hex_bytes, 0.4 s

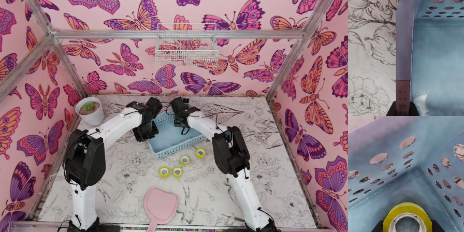R 49 792 581, 6 84 53, 99 0 -11, 46. L -138 735 447, -9 98 18, 90 0 43, 12. Camera 815, -1 79 62, 100 1 0

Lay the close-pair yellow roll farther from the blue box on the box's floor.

8167FE80A8058158084A6800800800800800800FFF
